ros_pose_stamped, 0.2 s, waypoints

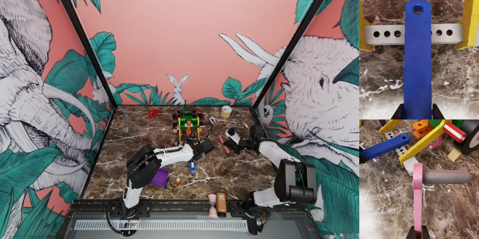R 324 -218 113, 38 71 -60, 86 -51 -5, 6. L 279 -17 68, 48 1 -88, 3 -100 0, 28. Camera -118 71 880, 63 -2 -77, 0 -100 2
right_pose: {position: {x: 0.3238, y: -0.2177, z: 0.1126}, orientation: {x: -0.781, y: -0.434, z: -0.377, w: 0.244}}
right_gripper: {position: 0.0056}
left_pose: {position: {x: 0.2794, y: -0.0170, z: 0.0676}, orientation: {x: -0.969, y: -0.013, z: -0.246, w: 0.001}}
left_gripper: {position: 0.0279}

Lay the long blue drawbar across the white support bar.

right_pose: {position: {x: 0.3252, y: -0.2149, z: 0.1252}, orientation: {x: -0.761, y: -0.444, z: -0.407, w: 0.241}}
right_gripper: {position: 0.0000}
left_pose: {position: {x: 0.2879, y: -0.0148, z: 0.0726}, orientation: {x: -0.966, y: -0.021, z: -0.259, w: 0.004}}
left_gripper: {position: 0.0000}
